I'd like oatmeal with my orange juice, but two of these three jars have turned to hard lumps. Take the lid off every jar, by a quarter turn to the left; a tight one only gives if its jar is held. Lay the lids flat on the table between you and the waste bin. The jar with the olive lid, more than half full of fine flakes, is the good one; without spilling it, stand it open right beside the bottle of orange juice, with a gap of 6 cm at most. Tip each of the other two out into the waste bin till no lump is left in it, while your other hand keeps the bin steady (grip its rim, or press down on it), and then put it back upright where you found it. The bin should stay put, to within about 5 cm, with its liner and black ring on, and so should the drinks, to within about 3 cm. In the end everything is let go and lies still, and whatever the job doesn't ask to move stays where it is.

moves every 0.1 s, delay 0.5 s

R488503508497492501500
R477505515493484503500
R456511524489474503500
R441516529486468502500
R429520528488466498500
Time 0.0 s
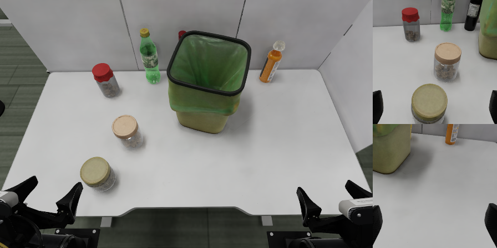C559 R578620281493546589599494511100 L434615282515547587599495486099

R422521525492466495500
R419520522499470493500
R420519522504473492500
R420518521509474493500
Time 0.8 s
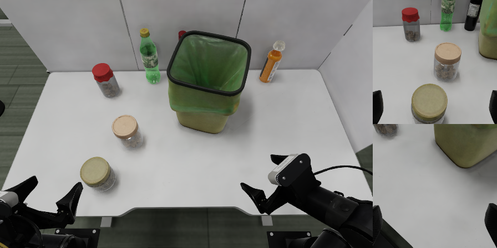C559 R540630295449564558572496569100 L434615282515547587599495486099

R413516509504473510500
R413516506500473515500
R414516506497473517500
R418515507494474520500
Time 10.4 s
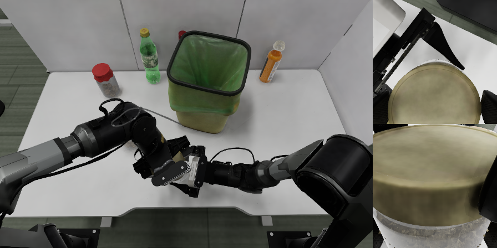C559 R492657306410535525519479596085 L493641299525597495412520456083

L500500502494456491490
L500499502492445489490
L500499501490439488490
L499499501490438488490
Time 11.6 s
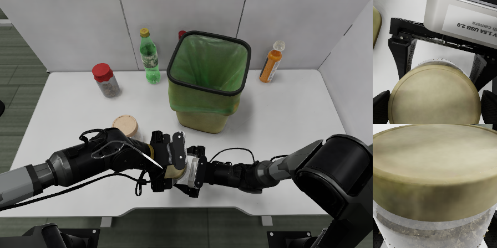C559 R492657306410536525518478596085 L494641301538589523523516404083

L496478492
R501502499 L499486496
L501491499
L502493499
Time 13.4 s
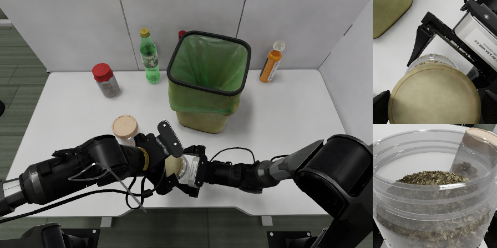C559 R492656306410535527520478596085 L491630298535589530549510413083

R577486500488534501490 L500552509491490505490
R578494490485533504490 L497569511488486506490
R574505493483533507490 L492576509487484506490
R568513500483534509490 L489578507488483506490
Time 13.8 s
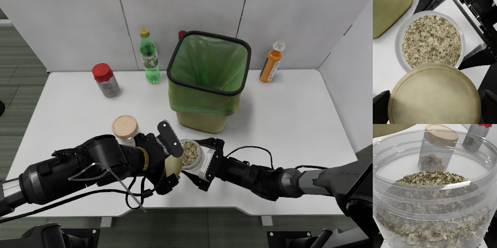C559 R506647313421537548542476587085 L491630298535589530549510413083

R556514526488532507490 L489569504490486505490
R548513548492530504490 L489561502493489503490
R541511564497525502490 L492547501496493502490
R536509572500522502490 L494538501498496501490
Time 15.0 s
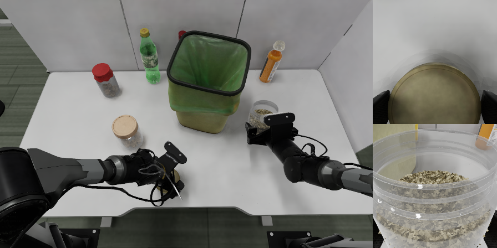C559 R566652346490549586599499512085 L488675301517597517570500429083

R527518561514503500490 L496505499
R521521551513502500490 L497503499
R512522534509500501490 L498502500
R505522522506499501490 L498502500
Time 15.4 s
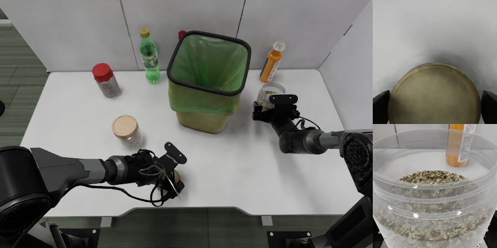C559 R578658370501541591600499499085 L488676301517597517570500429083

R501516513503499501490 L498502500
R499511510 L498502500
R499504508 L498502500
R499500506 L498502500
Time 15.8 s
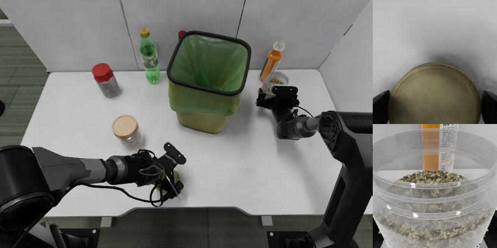C559 R586666387505529596600499495085 L488676301517597517570500429083

R499498505 L498502500
R499498504 L498502500
R499498504 L498502500
R499498504 L498502500
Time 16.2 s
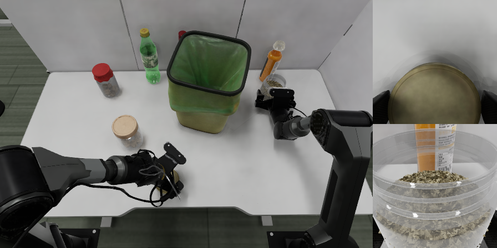C559 R587672389505528596600500495085 L488676301517597517570500429083

R499498503 L498502500
R500499502 L498502500
L498502500
L498502500
L498502500
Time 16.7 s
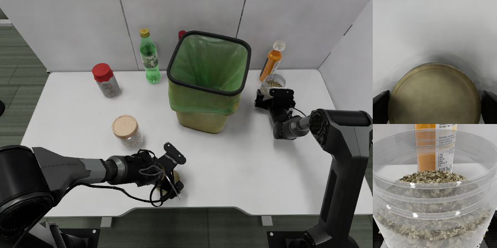C559 R587671390504527596600500495085 L488676301517597517570500429083

L498502500
L498502500
R500500500500500500515 L498502500499500500518
R500500500500500500515 L498502500499500500518
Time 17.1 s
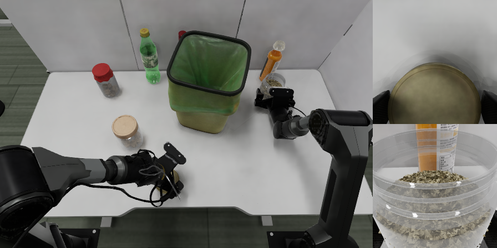C559 R587671390504526596600500496085 L488676301517597517570500429083

R499500500500500500512 L498502500500500500514
R499503499
R499504498 L502498499
R499504498 L502498500
R499504498 L501498500
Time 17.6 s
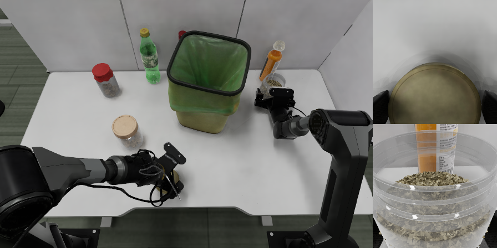C559 R587670391504525597600500496098 L487677301517597517570500429097

R500503498 L501481504501500499500
R500503498 L501464509503500499500
R499497487 L498449528511501495500
R499491475 L494443545518501492500
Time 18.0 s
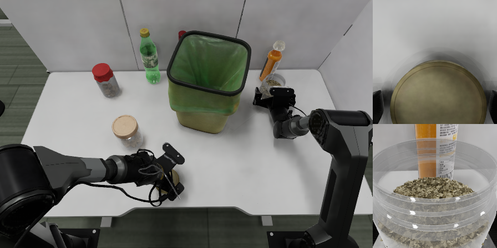C559 R587670391504525597600500496098 L487677301517597516571500429099

R498478461 L488446561524501490500
R498465454 L484450570528502489500
R499459455503500500500 L477455572529499489500
R499459459503500500500 L470457572528495489500
R499466468 L459466567523487487500
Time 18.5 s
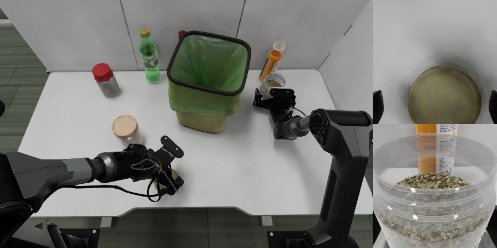C559 R587671387504528596600500496098 L486665308521594525571502430099

R499473474 L451474563519481484500
R499483484 L443483557515475481500
R499491492 L438490553513472480500
R499496497 L432496549514471483500
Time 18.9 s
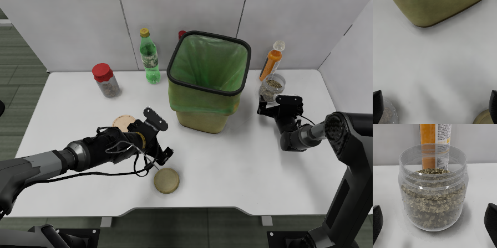C559 R586660372504528596600500496098 L479651332531580552574514434099

R500497498 L429498546515471485500
R500497498 L429498543518474490500
R500497498 L430497541521476493500
R499497499 L440495534520482498500
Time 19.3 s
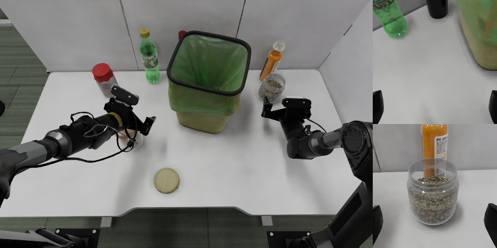C559 R586654366504526596600500496098 L461645352528562573590508458099

R500498500 L448492528519486500500
L468491518513492501500
L485491510508496501500
L495493506504498501500
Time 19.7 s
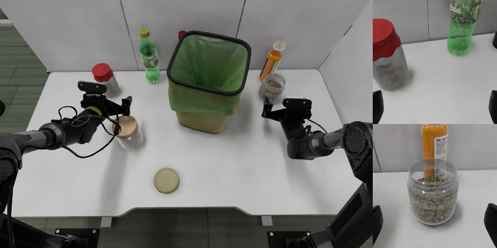C559 R586653366504526596600500496098 L438646367510546588599498489099

L498494504
L499495504
L499495504
L500496503
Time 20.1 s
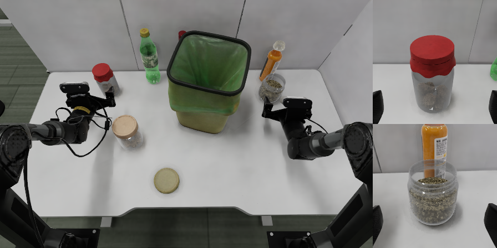C559 R586653366504526596600500496098 L425646373500533594600498501099

L500498502
hold
hold
hold
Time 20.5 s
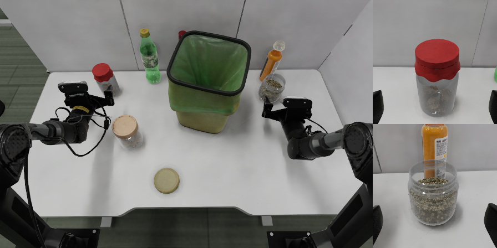C559 R586653366504526597600500496098 L424645374498531595600499502099

L501513510501501500500
L502527520502501500500
L502539533503501500500
L502543541503501500500
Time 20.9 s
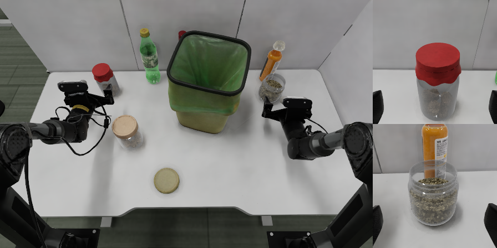C559 R586653366504526597600500496098 L424645374498531595600499502099

L502534542
L502525540
L502515532
L502512524
L502509512
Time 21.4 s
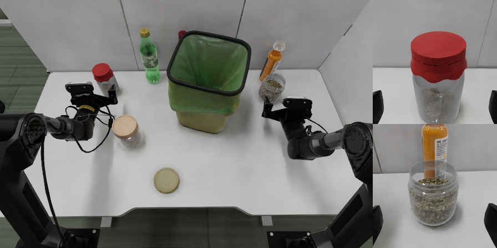C559 R586653366504526597600500496098 L424657384498529596600499502099

L503506504
L503504500
L503503500
L502503500
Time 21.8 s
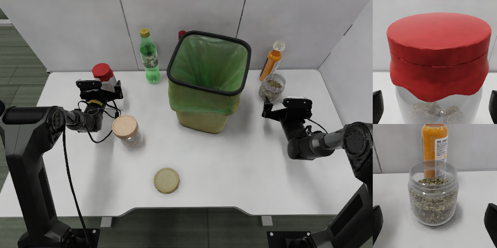C559 R586653366504526597600500496098 L424663395498526597600499502099

L502503500
L502502499
L502501499
hold
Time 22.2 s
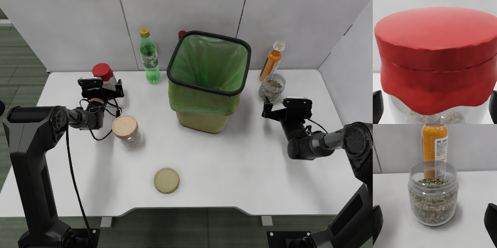C559 R586653366504526597600500496098 L424664397498526597600499502099

hold
hold
hold
R499500500 L500500500500500500460
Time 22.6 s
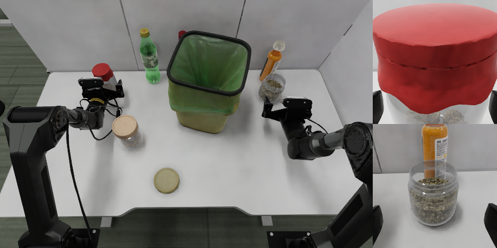C559 R586653366504526597600500496098 L424665397499527596600499502099

R499500500500501499500 L499500500500500500460
L499500500500500500460
L499500499500500500460
L499500500500500500460
L499500500500500500460
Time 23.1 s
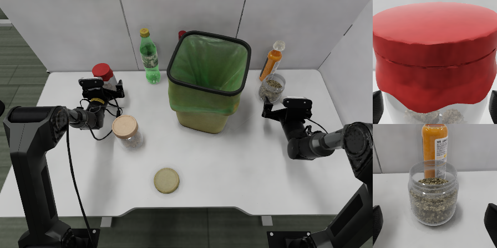C559 R586653366504526597600500496098 L424665397499527596600499502085

L500490496
L502480493
R488496490495496500500 L512466484500501500490
R476492480490491500500 L523452478501502500490
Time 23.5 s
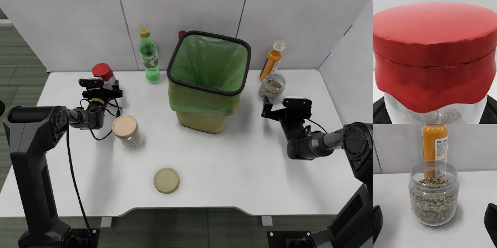C559 R586653366504526597600500495098 L424665397499528596600499502071

R461489464483485498500 L540447470502504500490
R451489453479481496500 L551448465503505499490
R445490446478479493500 L556452460506506499490
R445490443479478492500 L557456458509506498490
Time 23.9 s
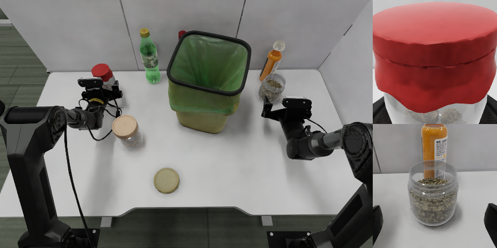C559 R585652365504526596600500496098 L425662394499530595600499501071

R444489444481477490500 L555459454512507499490
R445488446483477489500 L553458451515507499490
R444485448486477488500 L551464446515510502490
R445481452489477488500 L549469442515512504490
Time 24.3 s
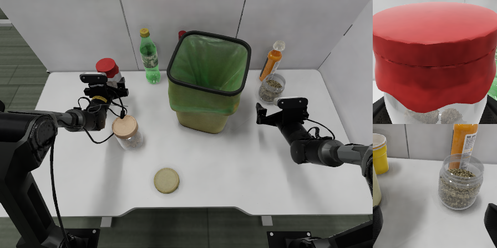C559 R570646353488543590599497515098 L441646382506528596600499494071

R445477454491477488500 L547482438512517508490
R446475455492478488500 L546492436510521512490
R447474454493478488500 L545505436506526515490
R449474453494478488500 L548514437504530517490
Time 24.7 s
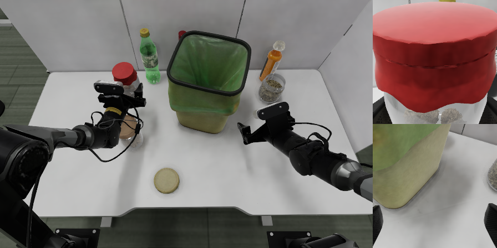C559 R553641336473559576592492539098 L459636368516520597599499484071

R453474454496479489500 L550521439503534518490
R457475456498481489500 L552526440502535518490
R466479464499485490500 L552527444503535516490
R474485471499488491500 L551530447503534516490
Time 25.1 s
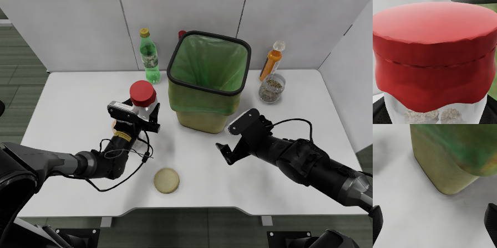C559 R530633319460571558572486568098 L477634344538514592591514460071

R487493484499494494500 L542528455502529513490
R496499495500498496500 L534523463502524510490
R500501501500501497500 L521512479502514505490
R501501503 L511504492502507502490
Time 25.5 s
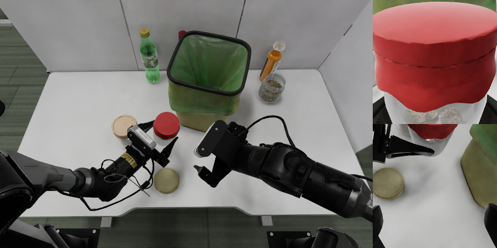C559 R513624303454577544551482584098 L493642323567523571564530430071

R501501504 L505500499
R501501504 L504499501
R501501503 L503499502
R501500502 L502499502
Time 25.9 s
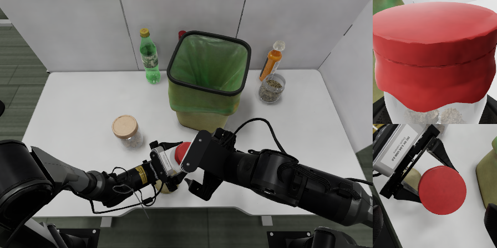C559 R509622298454579541545481587099 L504650311580532550538538416071

L502499501
hold
hold
hold
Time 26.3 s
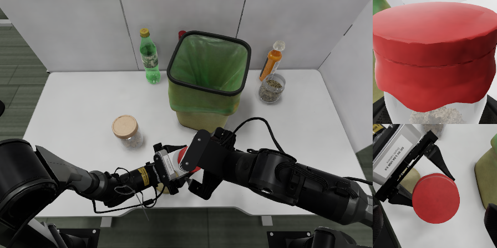C559 R510622299456579542546480587099 L505651309581533548535539415071

hold
R496515507
R492529514
R490537516
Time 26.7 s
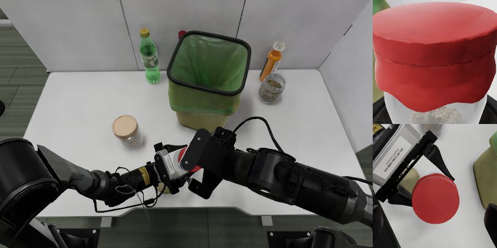C559 R510622299456580542546480586099 L505651310582533548534539415071

R492538515
R494529511
R496521508
R498512504
R500507502
R501504501
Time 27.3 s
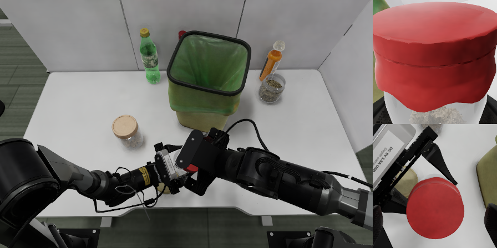C559 R507632303457580541546480587099 L506651309582532548534539415071

R502504500
R502504500
R502504500
R501503500
